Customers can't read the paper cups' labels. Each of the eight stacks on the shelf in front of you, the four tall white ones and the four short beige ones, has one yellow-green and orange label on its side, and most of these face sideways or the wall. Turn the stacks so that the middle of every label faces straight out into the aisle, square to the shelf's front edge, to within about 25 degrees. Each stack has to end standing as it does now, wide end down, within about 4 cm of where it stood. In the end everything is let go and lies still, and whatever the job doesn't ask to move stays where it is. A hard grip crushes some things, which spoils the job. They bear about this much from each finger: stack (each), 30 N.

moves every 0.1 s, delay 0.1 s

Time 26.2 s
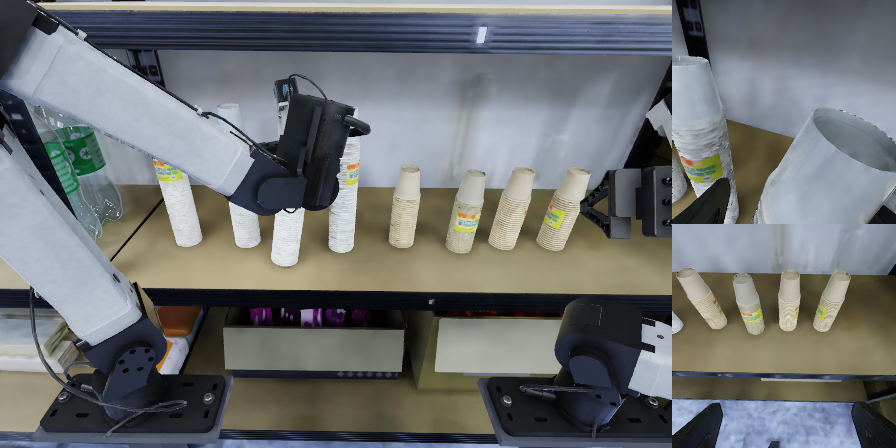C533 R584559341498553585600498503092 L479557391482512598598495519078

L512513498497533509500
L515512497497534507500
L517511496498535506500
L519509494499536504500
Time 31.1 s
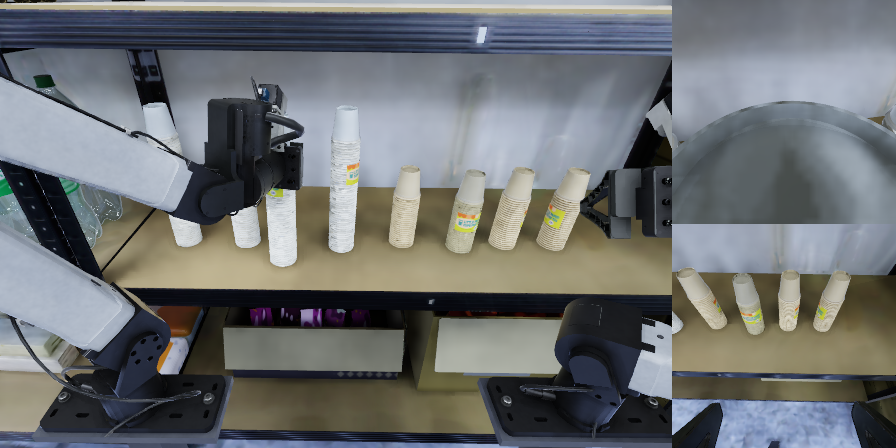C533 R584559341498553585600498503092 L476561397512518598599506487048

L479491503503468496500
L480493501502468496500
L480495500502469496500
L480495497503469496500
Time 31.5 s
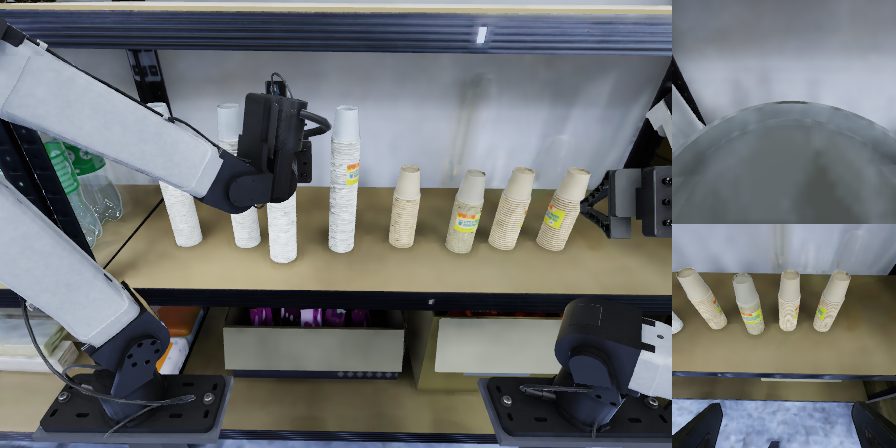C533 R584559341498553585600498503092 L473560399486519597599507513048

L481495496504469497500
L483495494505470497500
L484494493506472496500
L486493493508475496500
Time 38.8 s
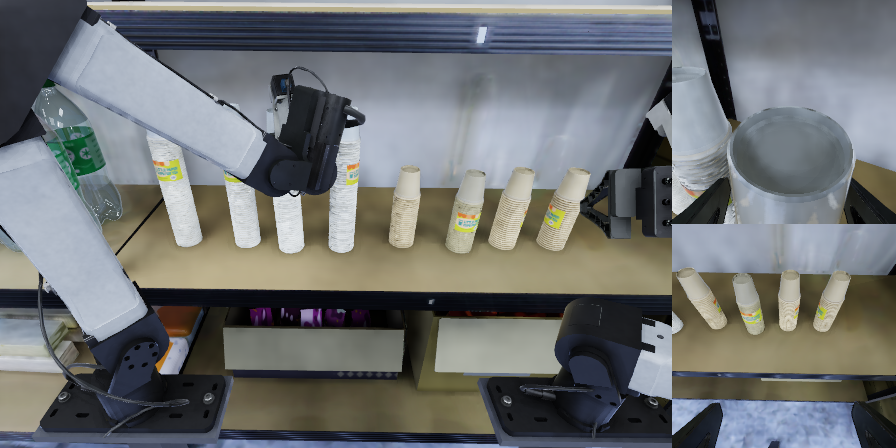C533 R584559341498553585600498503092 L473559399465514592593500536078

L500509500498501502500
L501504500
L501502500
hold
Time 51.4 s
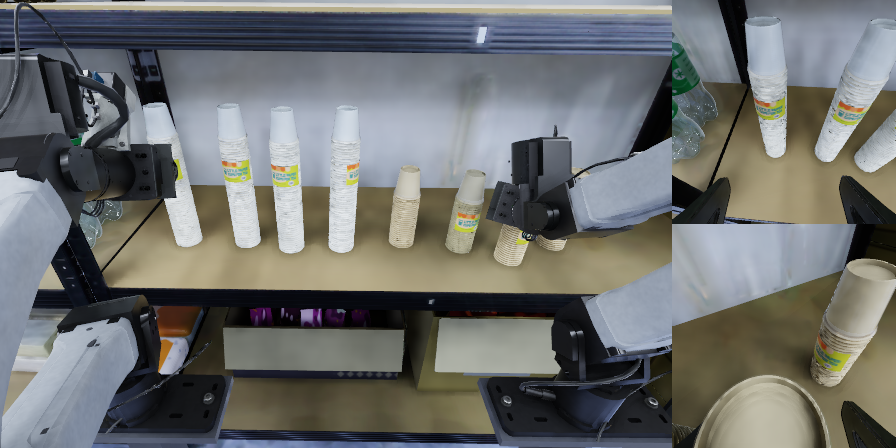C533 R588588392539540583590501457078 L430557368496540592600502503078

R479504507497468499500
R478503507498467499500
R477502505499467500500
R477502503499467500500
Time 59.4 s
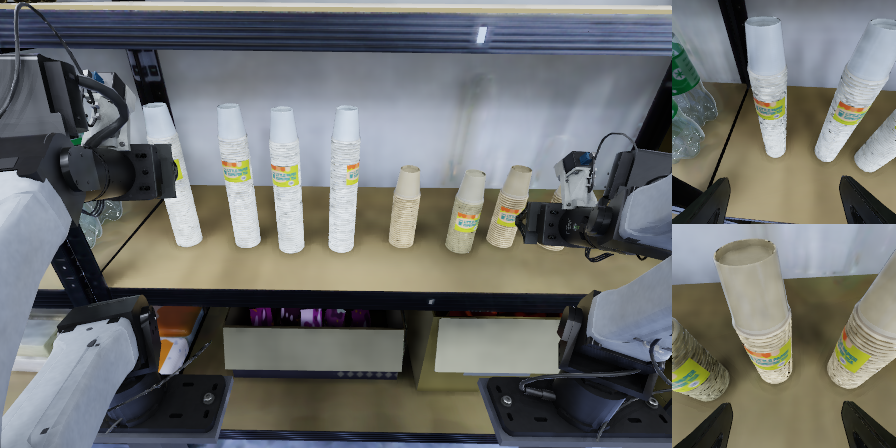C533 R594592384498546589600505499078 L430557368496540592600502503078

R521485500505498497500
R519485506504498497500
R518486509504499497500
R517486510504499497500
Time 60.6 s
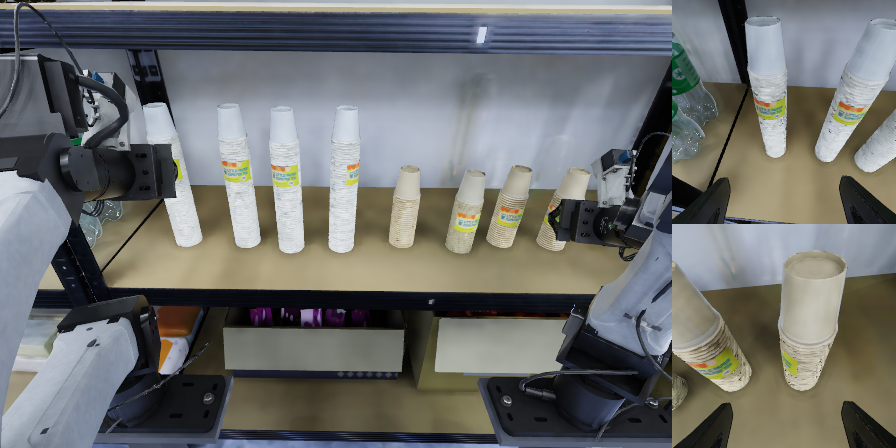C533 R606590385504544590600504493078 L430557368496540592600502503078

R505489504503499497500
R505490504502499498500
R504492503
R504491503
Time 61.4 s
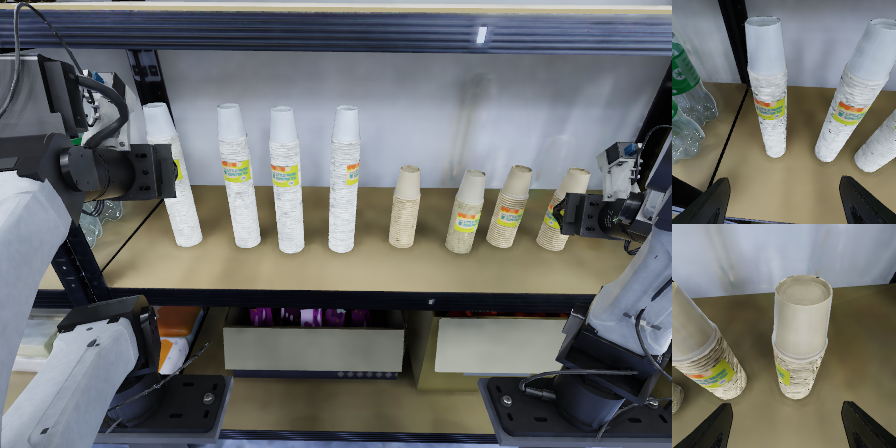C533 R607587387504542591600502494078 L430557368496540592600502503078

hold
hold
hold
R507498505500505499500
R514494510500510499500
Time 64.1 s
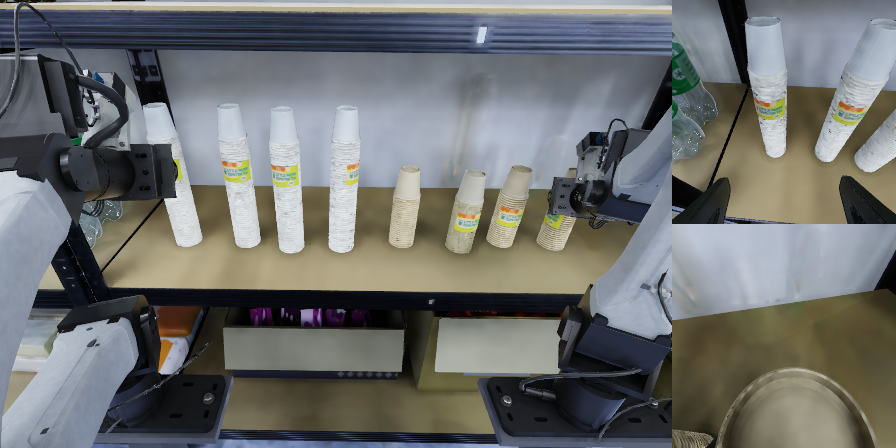C533 R612590406518543588598499480051 L430557368496540592600502503078

R483495499500473500500
R483494499501470499500
R483494500502468499500
R484494499503467499500
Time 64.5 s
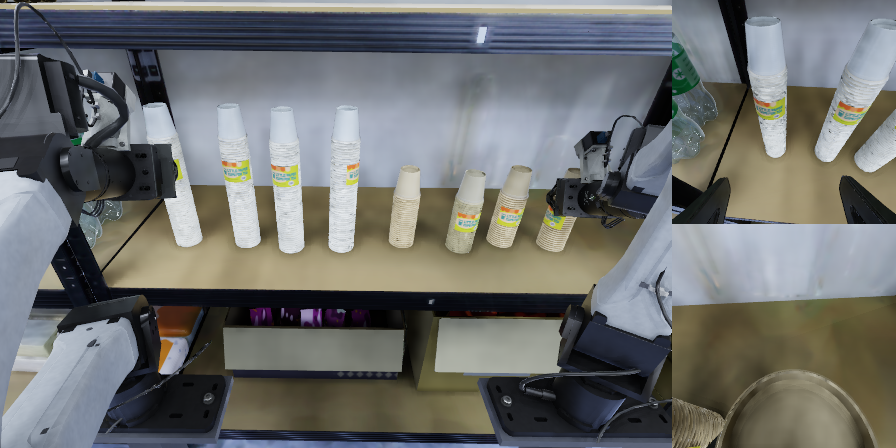C533 R611590405499546589600500501051 L430557368496540592600502503078

R484494498503466499500
R484495497504466499500
R483496496505466499500
R485497496507468499500
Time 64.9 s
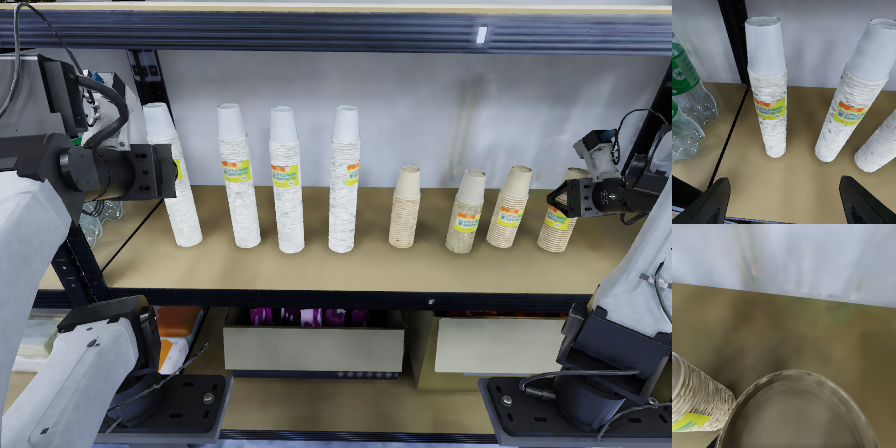C533 R609590404474549583596502529051 L430557368496540592600502503078

R487498496508470499500
R490499498508475499500
R493501499508480498500
R497501501507487498500
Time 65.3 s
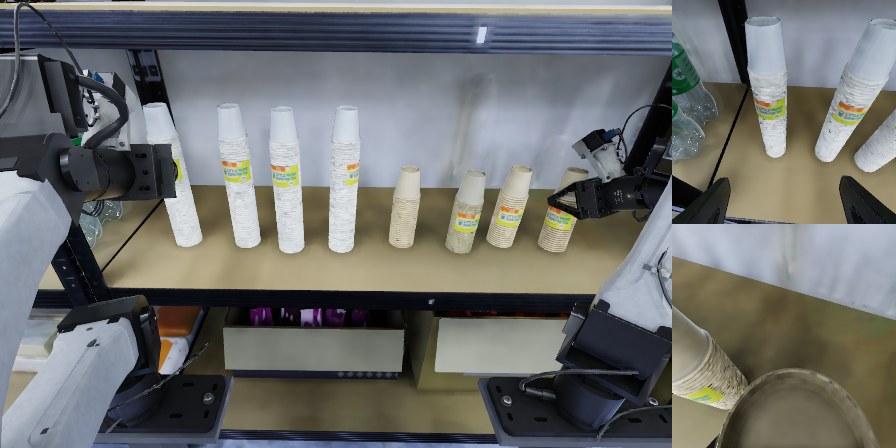C533 R608590404455548575586501551051 L430557368496540592600502503078

R500501501506492499500
R501502500504495500528
R501502499503497500528
R501500498502498500515
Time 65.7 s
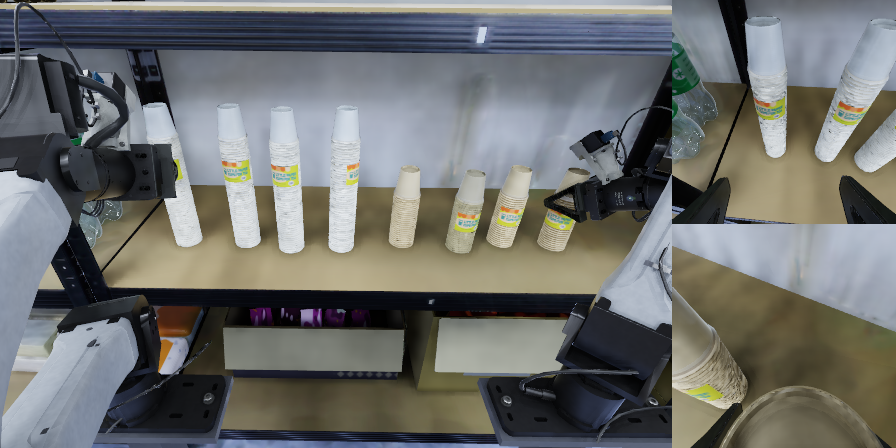C533 R608591405451546574583499556078 L430557368496540592600502503078

R501497498
R501497498
R501497498
R501497499
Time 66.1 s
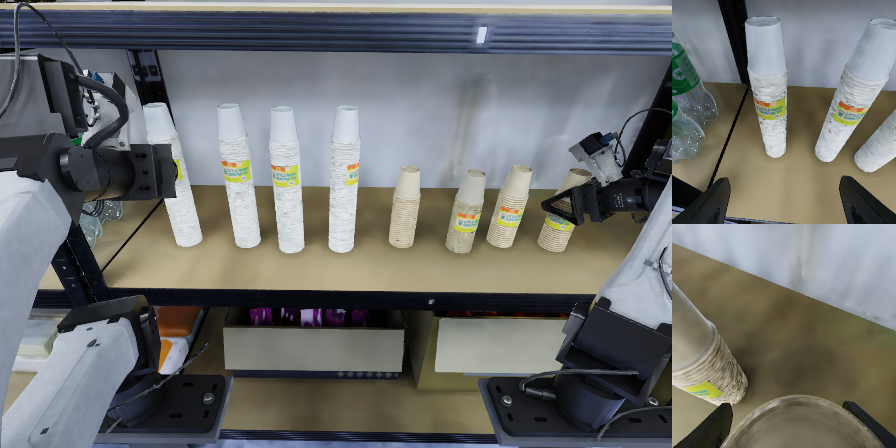C533 R608591404451546574583498556078 L430557368496540592600502503078

R500497499
R499497500
R499498500
hold
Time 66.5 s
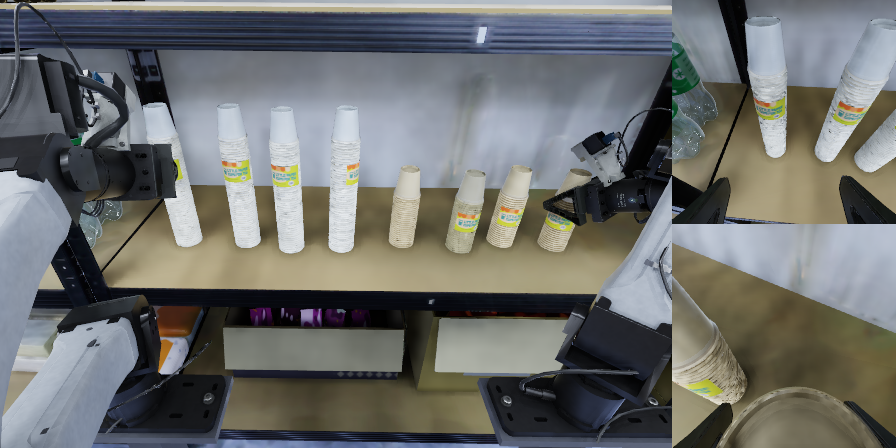C533 R608590404450545574582497557078 L430557368496540592600502503078

hold
hold
hold
R504499502501505500500
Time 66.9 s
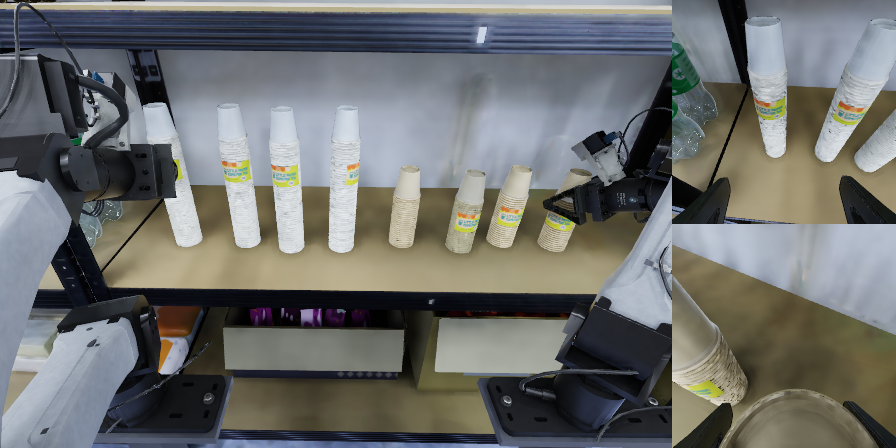C533 R608590404450544574582497557078 L430557368496540592600502503078

R508497505501509500500
R508498502499516502500
R506500497497521505500
R504499494496525505500
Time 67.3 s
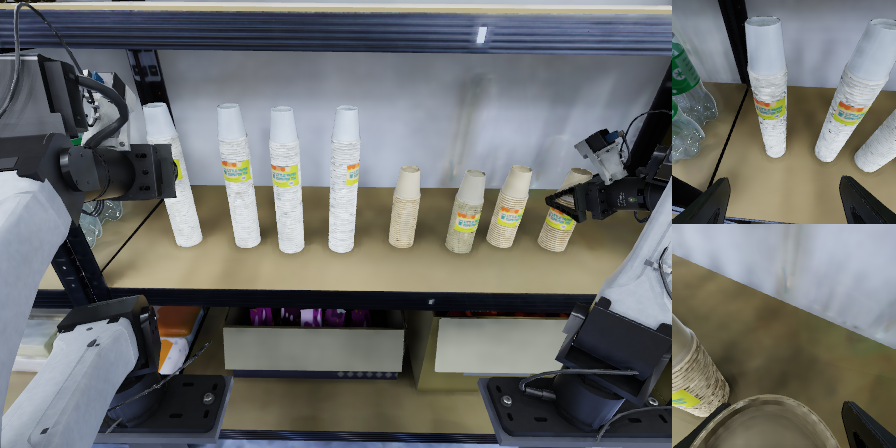C533 R612589407459540582587490548078 L430557368496540592600502503078

R504500493495527507500
R503503493494529508500
R503504494494529508500
R504504494495530507500
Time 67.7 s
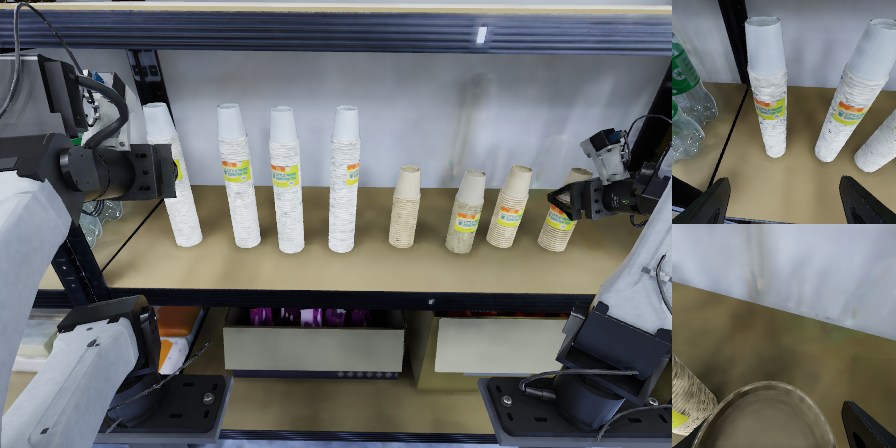C533 R613588407478540589596493527078 L430557368496540592600502503078

R507504494496530506500
R507504493497531505495
R509504492497531504495
R504504492498527504494
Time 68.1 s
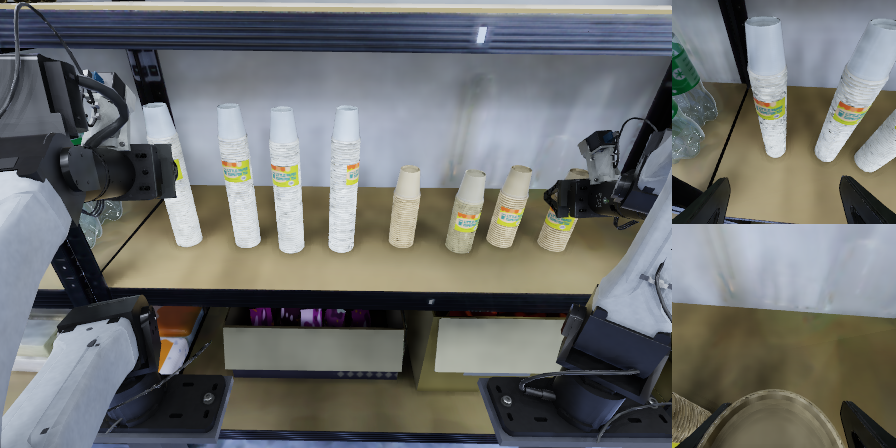C533 R613589406498541591600497503074 L430557368496540592600502503078

R501503493498523503494
R501502493499517502494
R504499493500513500494
R506498494501509499494
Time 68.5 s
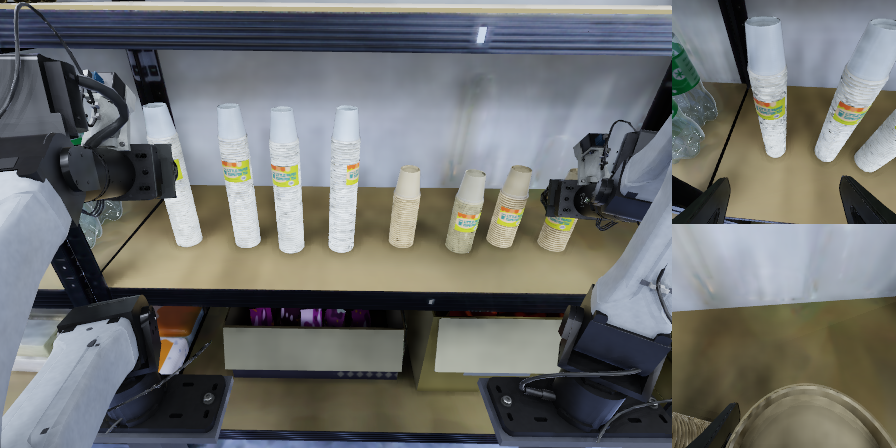C533 R612591406510543590599500489065 L430557368496540592600502503078

R503497494501507499494
R501497495501505499494
R500498495501505499494
R501497497501504499494
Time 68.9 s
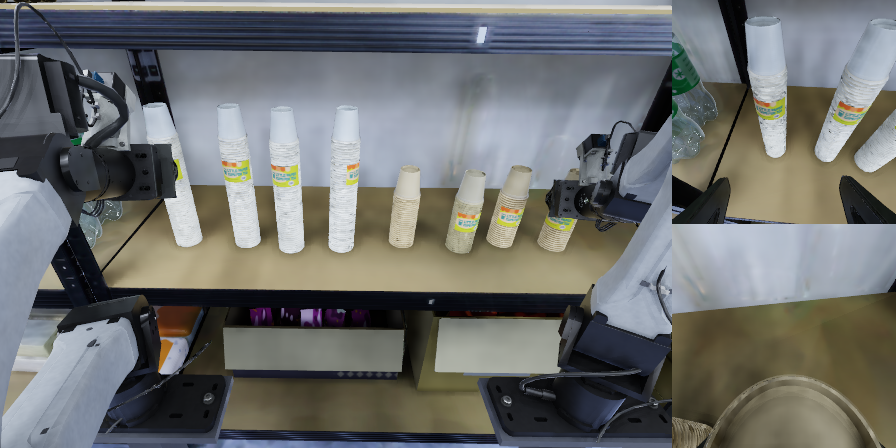C533 R613590405513543589599499486056 L430557368496540592600502503078

R501498498500503500494
R501499498500501500494
R500500499500500500495
hold
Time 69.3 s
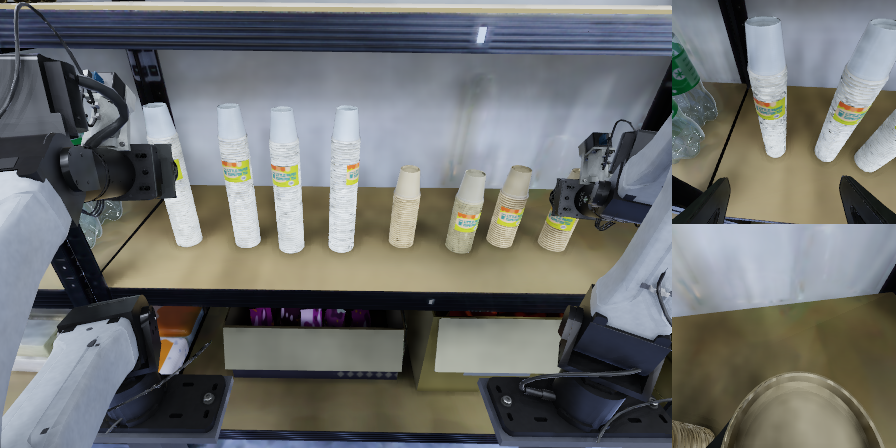C533 R613590405516542589599499483051 L430557368496540592600502503078

hold
hold
R495501499499494501507
R490501499498489501500
R486498500498480500500
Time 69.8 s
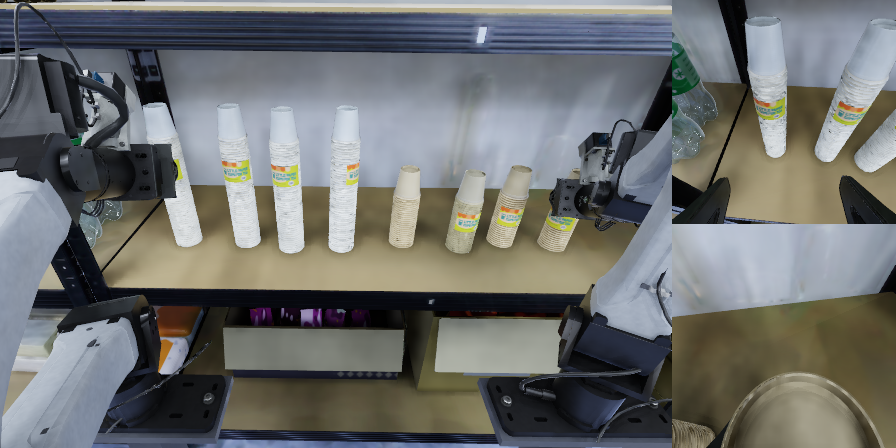C533 R612590404514543589599499485051 L430557368496540592600502503078

R485495501499474500500
R486494502501470500500
R486493503503469499500
R487494504504468499500
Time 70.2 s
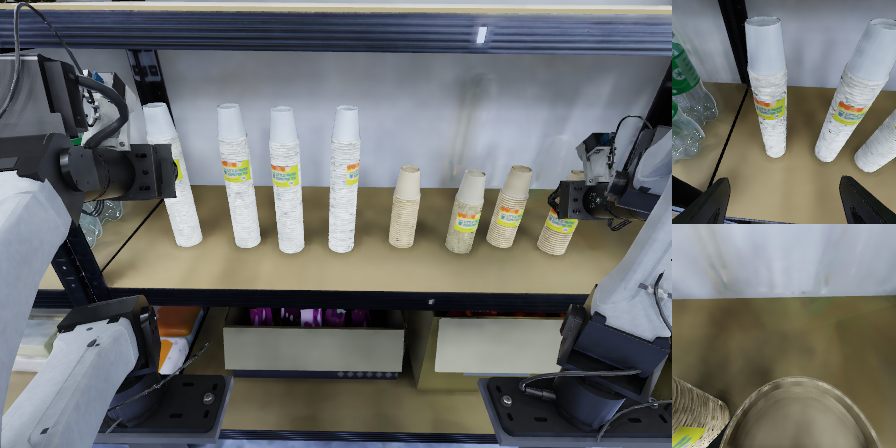C533 R610590402494547588600501506051 L430557368496540592600502503078

R487494503504467499500
R488495502505467499500
R488496501506467499500
R490497502507469498500
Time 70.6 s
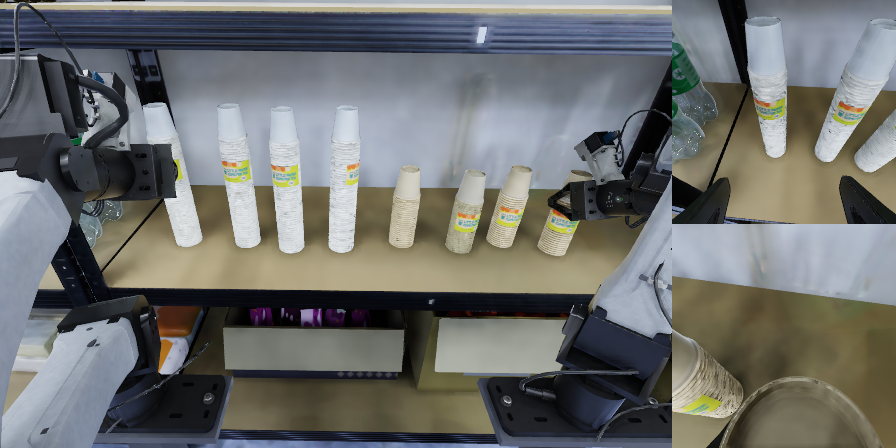C533 R608590401470550581594503533051 L430557368496540592600502503078

R492498502509471498500
R497499505509476497500
R501500507510481497500
R502501507509487497500
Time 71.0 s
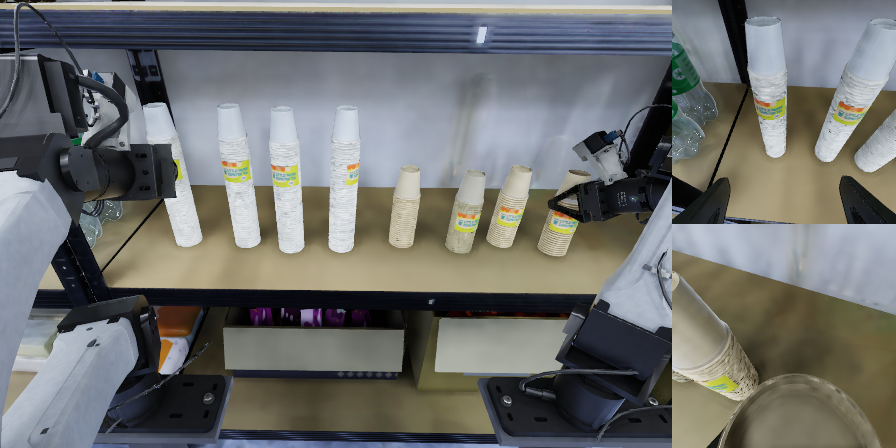C533 R606590401451548573584503554051 L430557368496540592600502503078

R505501507507492498500
R509501507505496498500
R509502507504497499528
R508502505503498499528
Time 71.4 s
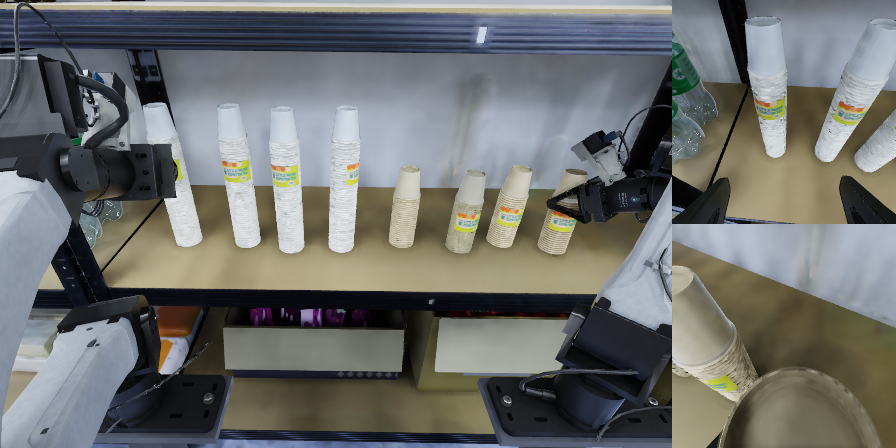C533 R606590402448546572581500559064 L430557368496540592600502503078

R507501504503499500514
R507499504503499500500
R506499504
R506499504
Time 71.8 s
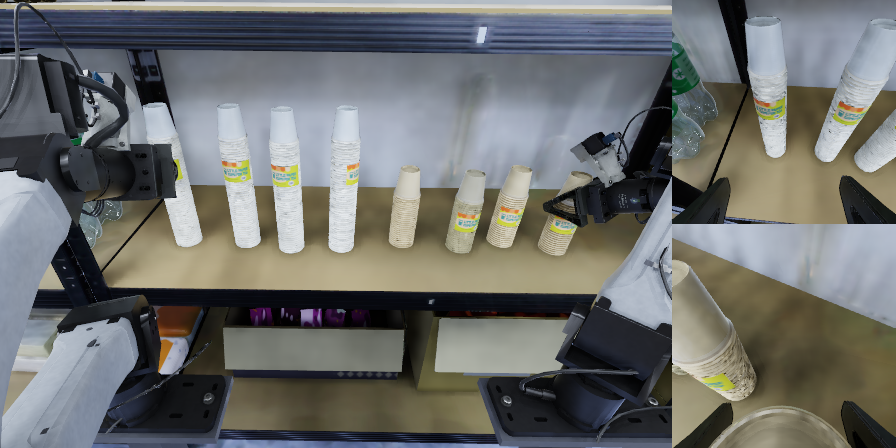C533 R607590402448546572581499559078 L430557368496540592600502503078

R504499503
R502498502
R501497502
R500498501
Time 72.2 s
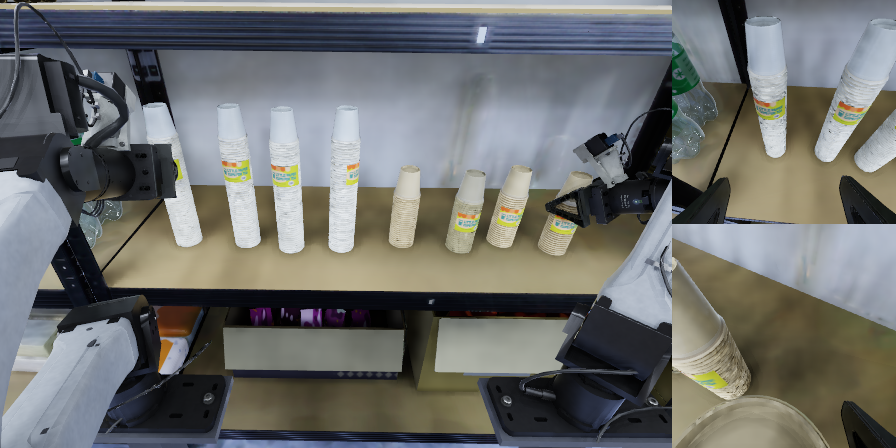C533 R608591403448545573580498559078 L430557368496540592600502503078

hold
hold
hold
hold
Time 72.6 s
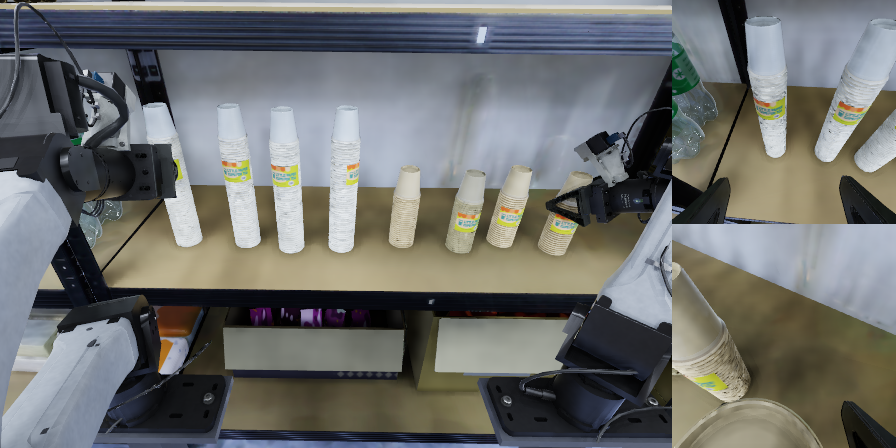C533 R608590403447544573580497560078 L430557368496540592600502503078

R498494498502500501500
R496487496504500503500
R493470495511499505500
R491454494516498506500
R487439495520497507500
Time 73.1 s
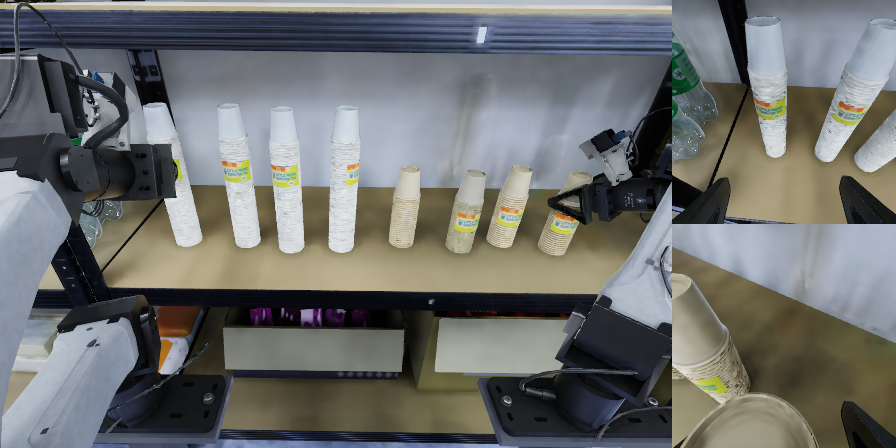C533 R609582403446534577580492560078 L430557368496540592600502503078

R484432497522495508500
R472439497519491509500
R462448495514487510500
R453466494508486510500
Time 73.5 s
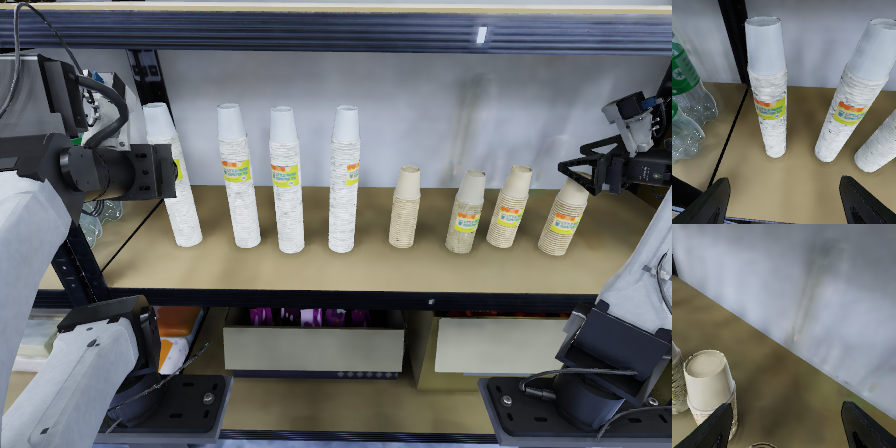C533 R606565405441515579576478561078 L430557368496540592600502503078

R446478494504485508500
R452489493499488508500
R454494493498489506500
R453496494498490505500
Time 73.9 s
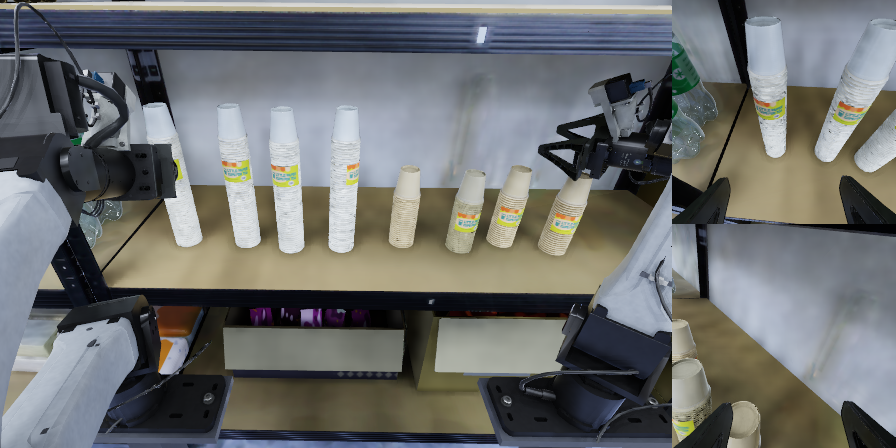C533 R590559405428507569566474571078 L430557368496540592600502503078

R452497494498490504500
R451499493495490506500
R452500492494491506500
R453500492493491505500
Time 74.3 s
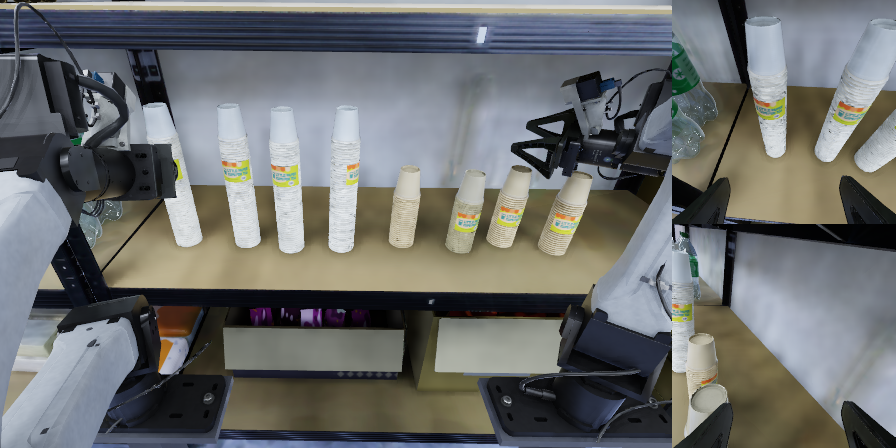C533 R577558404420504560557473577078 L430557368496540592600502503078

R453500492493493505500
R454499493495494503500
R457502493493496503500
R458502495493498503500
